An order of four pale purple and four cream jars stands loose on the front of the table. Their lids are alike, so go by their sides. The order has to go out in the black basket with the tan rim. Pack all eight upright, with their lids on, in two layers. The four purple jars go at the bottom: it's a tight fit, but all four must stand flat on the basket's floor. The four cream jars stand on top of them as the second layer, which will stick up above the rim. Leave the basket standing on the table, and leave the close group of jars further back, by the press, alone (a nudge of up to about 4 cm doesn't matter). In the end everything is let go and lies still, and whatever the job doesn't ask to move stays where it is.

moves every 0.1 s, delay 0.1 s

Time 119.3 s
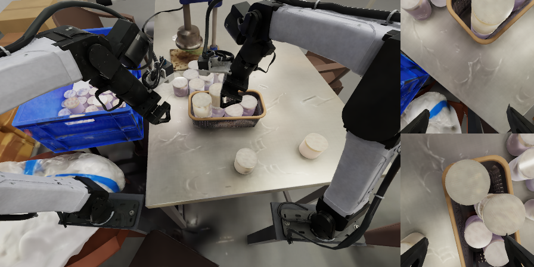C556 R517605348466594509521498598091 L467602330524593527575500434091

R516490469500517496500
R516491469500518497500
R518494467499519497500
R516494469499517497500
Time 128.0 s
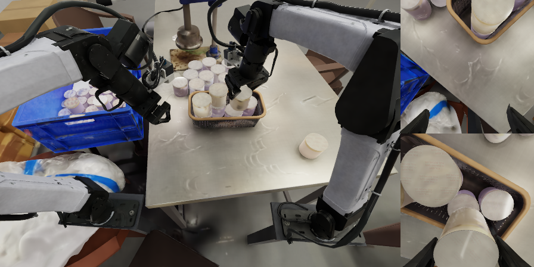C556 R531608353493599514589500546066 L467602330524593527575500434091

R500507499
R501506499
R501503499
R500502499
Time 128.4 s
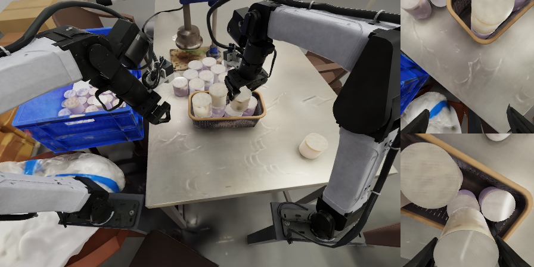C556 R531610353493599512589500546066 L467602330524593527575500434091

hold
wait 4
R497503501
R493505503
R493506503
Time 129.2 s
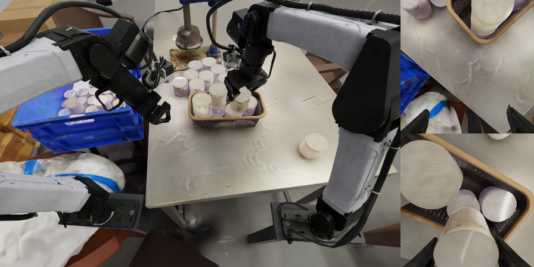C556 R530611353494599511588500547066 L467602330524593527575500434091

R493505505
R494502506
R495503505
R496504504
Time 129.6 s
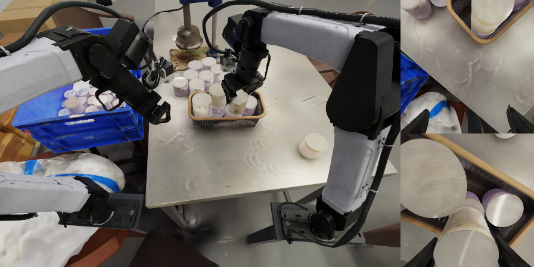C556 R529613354494599511588500547066 L467602330524593527575500434091

R498506503
R500505501
R500503501
hold
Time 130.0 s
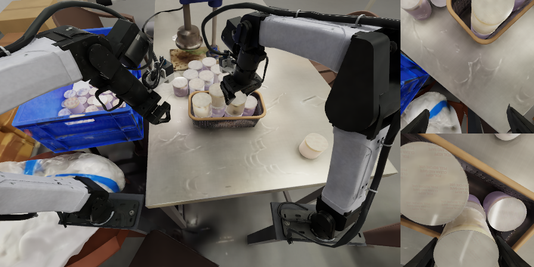C556 R528615354494599511588500547066 L467602330524593527575500434091

R499500502
R499500502
R499500502
hold
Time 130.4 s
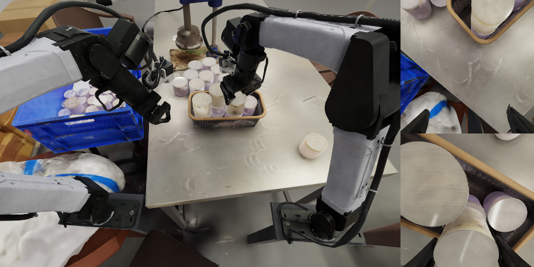C556 R528615354494599511588500547066 L467602330524593527575500434091

hold
hold
R500498501501500500526
R500497501501500501526
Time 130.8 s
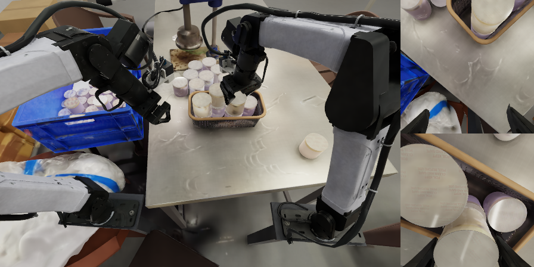C556 R528615354494599512588500547075 L467602330524593527575500434091

R500488500503500502516
R500479499505500503500
R501469499507500504500
R501460499510500505500
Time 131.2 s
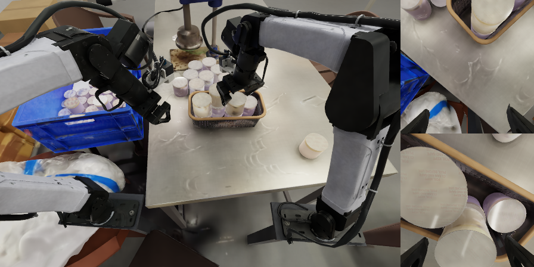C556 R528615355493599513589500547091 L467602330524593527575500434091

R514461492508504505500
R527468485506508503500
R532478483503510502500
R539484485502512502500
